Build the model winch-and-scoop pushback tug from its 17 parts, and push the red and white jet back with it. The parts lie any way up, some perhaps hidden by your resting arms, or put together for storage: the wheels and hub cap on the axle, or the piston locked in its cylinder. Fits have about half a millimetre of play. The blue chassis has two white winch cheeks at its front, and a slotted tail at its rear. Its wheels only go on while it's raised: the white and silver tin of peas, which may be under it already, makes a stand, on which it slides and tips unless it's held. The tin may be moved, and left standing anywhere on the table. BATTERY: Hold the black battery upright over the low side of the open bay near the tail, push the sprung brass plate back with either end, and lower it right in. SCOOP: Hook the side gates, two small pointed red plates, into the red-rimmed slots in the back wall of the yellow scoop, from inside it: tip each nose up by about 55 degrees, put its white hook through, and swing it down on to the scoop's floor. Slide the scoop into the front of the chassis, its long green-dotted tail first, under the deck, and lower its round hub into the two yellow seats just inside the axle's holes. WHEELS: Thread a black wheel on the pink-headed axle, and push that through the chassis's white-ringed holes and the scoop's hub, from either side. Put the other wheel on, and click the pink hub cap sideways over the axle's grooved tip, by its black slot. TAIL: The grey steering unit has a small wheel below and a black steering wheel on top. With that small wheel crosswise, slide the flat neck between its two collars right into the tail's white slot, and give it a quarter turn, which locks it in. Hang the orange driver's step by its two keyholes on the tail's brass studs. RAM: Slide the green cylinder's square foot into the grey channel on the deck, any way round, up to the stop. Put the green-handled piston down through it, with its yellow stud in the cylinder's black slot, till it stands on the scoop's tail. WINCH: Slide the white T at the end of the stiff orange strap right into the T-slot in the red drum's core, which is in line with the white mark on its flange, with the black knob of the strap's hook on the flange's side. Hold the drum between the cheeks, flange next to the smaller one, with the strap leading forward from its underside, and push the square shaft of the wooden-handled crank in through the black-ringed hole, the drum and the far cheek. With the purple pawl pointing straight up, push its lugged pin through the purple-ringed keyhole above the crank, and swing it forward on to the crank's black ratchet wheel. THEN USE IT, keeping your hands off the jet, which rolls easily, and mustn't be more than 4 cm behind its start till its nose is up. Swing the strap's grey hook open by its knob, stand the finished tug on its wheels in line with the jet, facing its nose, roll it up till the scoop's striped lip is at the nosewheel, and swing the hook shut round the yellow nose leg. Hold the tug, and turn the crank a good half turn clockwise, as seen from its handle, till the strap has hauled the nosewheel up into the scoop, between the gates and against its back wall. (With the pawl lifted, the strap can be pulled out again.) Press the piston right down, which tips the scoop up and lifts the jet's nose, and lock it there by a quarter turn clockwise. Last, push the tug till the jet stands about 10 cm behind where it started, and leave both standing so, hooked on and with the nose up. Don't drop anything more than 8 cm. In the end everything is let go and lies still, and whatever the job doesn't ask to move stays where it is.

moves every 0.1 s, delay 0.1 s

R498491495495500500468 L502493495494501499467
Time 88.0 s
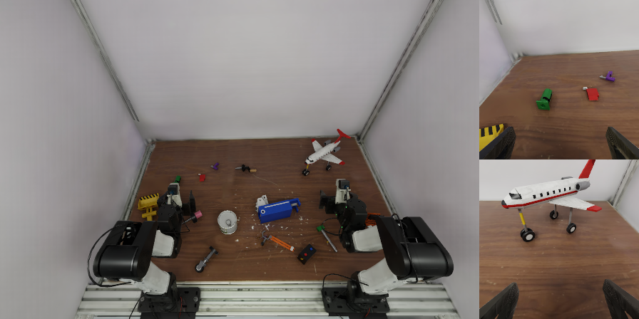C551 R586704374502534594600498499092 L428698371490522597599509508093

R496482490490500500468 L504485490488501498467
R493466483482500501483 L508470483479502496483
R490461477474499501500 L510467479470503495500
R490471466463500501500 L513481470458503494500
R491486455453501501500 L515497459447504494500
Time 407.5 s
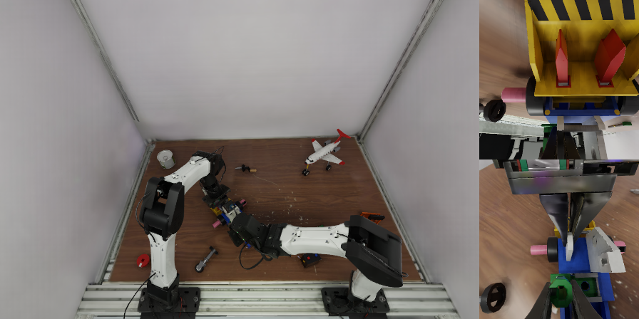C551 R482701338449565557576502565022 L476705351532588464575500566006

R508503502499499497500
R508503502499499497500
R508503502499499497500
R508503502
R507503501
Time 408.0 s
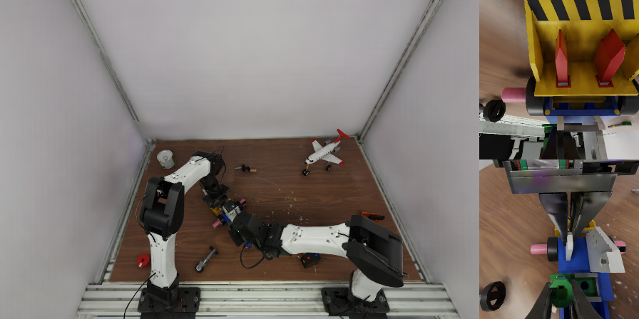C551 R483701339449565556575502566022 L476705351532588464575499567006

R505503501
R503503500
R502503499
R502502499
R502502499
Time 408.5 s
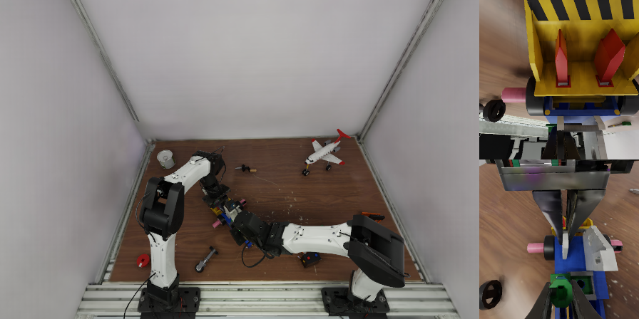C551 R484701339449566556575501566022 L476705351532588464575499567006

R501502499
R501502499
R501502499
R501502499
R501502499
R500502499
R500502499
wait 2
R502502501
R503501502
R505501504
R507501506
R509501508
R509500507
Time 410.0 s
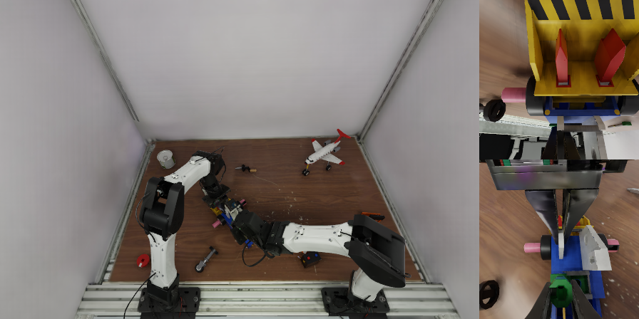C551 R485701340451566556576500566022 L476705351532588464575500567006

R506500504
R505501504
R505500504
R504501504
R504500504
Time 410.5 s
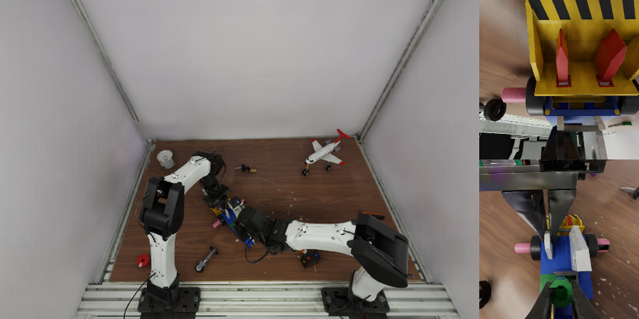C551 R488701343452567557576500565022 L476705350532587464575500567006

R503500503
R502500502
hold
hold
hold
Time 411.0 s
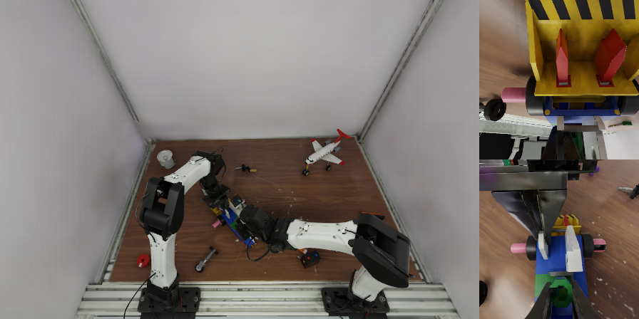C551 R489701343452567557576500565022 L476705350532587464575500567006

R500500500501498500515
R500500500501498500515
R497497501501499502508
R492490503502499505500 L501502504
R492490503502500505500 L501502504
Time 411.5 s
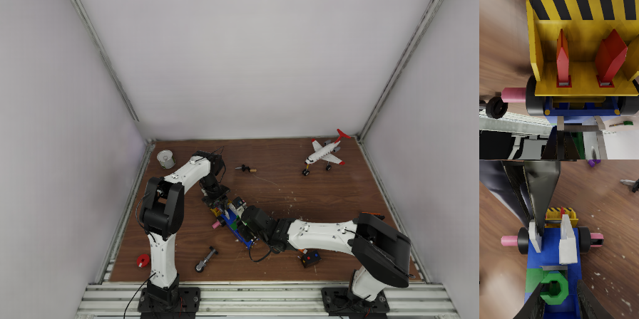C551 R491704343453569555575498566036 L476705349532587462575501567006

R492490503502500505500 L501502504
R493490503502500504500 L501502503
R494492502502500503500 L501502504
R495493501 L501502503
R496494501 L501502503
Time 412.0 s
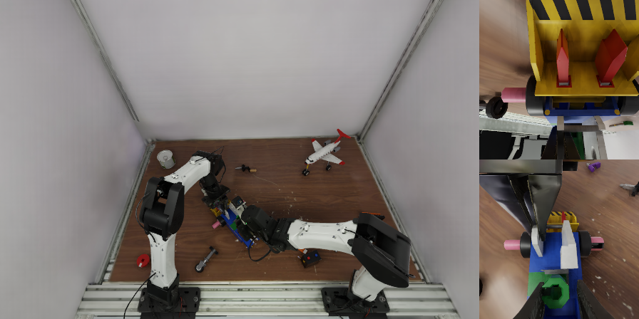C551 R490703343452567556575499566036 L476705350532587463575501567006

R497495501 L501501503
R498496501 L500501502
R498496501
R499497501
hold
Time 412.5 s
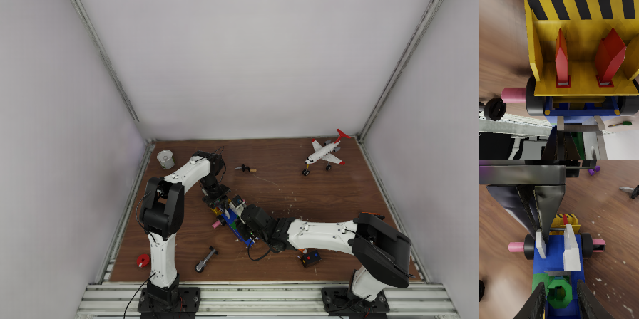C551 R489702344451567556575500566036 L476705350532587464575500567006

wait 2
R505495496
R508489491
R519485482498501499500
R529487474496502497500
R529499475495502496500
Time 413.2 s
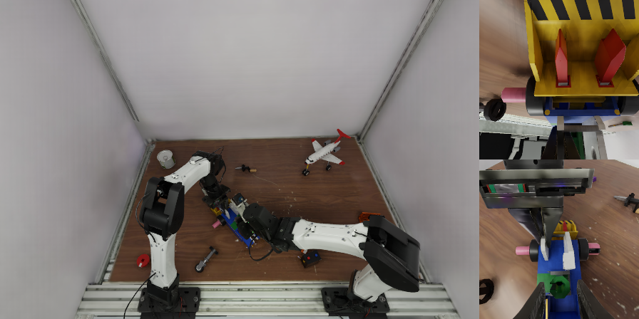C551 R491694342449564558575501566036 L476705350532587464575500567006

R536513475493505492540
R542523474490506490540
R549525471489507489521
R539520477491506491500
R539519478491507492500
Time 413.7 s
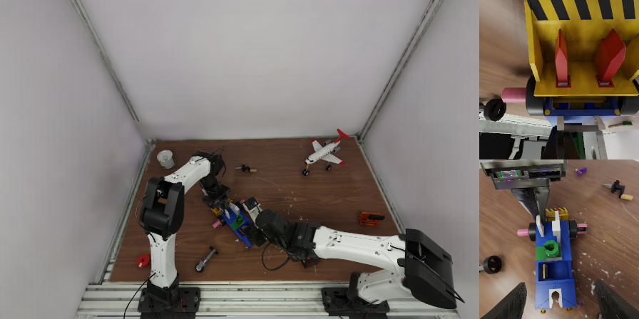C551 R502691334452567557578503562076 L476705350532587464575500567006

R542522476490507491500
R550525472488508490500
R543522477490507490500
R544522477490507490500
R546524475489508489500
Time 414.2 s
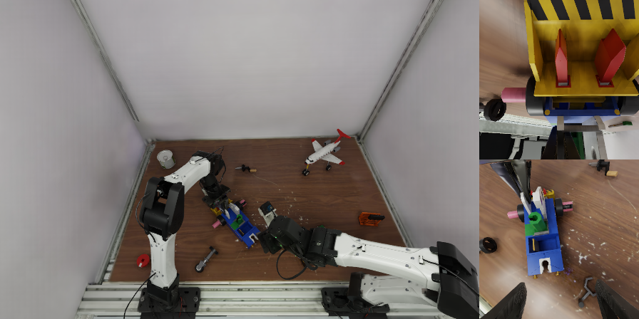C551 R514691328458573555583506556076 L476705350532587464575500567006

R553525471488508488500
R545523476490507489500
R546524476490508489500
R549525474489508488500
R554524471488509488500
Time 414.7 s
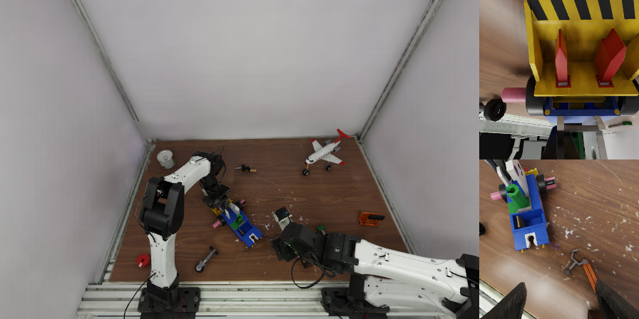C551 R527692320465579551587507549076 L476705350532587464575500567006

R547521476490507489500
R546522476490507488500
R545524476489507487500
R545523476489506487500
R541521478490506488500
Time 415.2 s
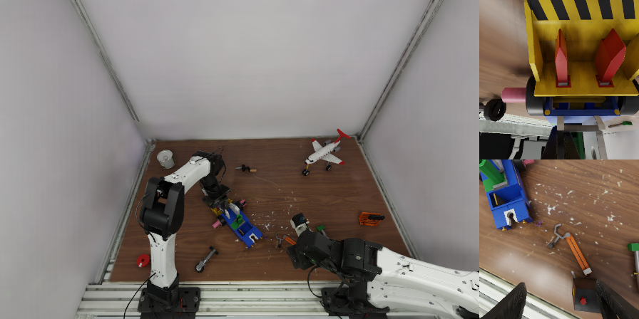C551 R540693314472584547591507541076 L476705350532587464575500567006

R536521480491505489500
R532521481491504489500
R529520483492503490500
R525518485493502491500
R523518486493502491500
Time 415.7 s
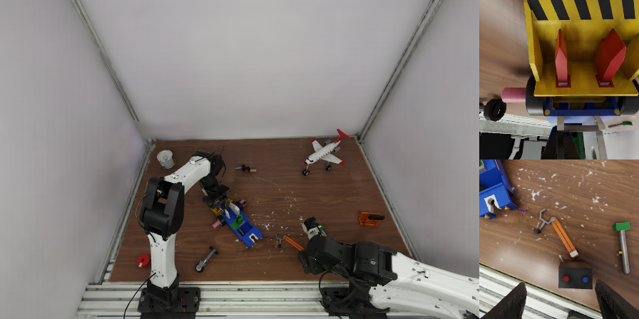C551 R548694310477587544593507535076 L476705350532587464575500567006

R520517488494501491500
R519516488494501492500
R520516487494501492500
R520516487494501492500
R517516489494501492500
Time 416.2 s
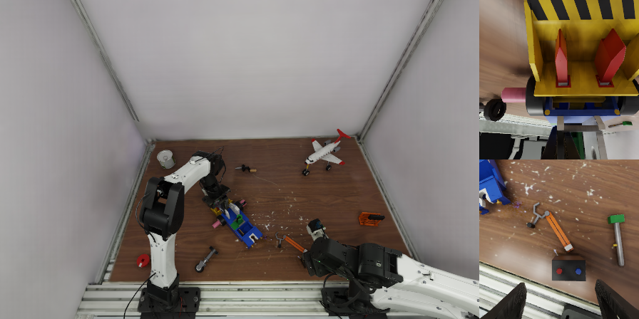C551 R551695308479588543594506534076 L476705350532587464575500567006

R515516490494501492500
R513515491495500492500
R513515492495500492500
R512514492495500493500
R512514492495500493500
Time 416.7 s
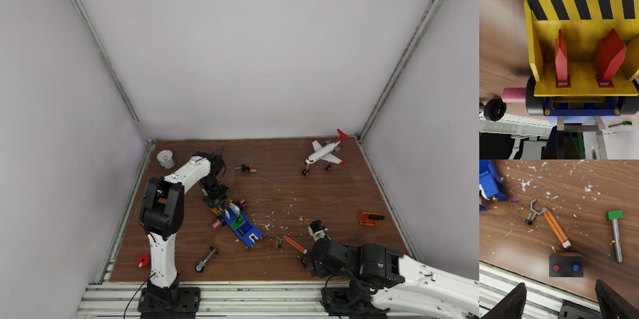C551 R553695307480589542594505533076 L476705350532587464575500567006

R510512494496500494500
R507508496497500495500
R504504498498500497500
R501502499
hold
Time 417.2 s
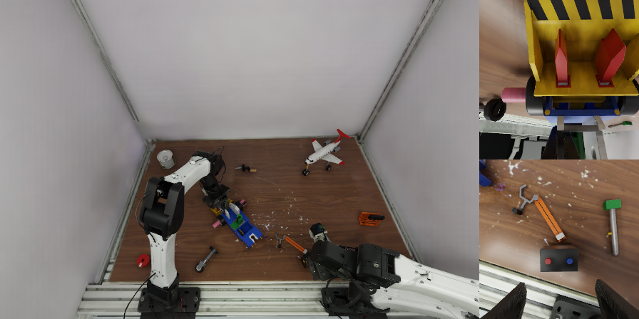C551 R555698305485591538594501533076 L476705350532587464575500566006

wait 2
R497508504
R495515507
R494514507
R491511509502499502500
R489508510502498504500
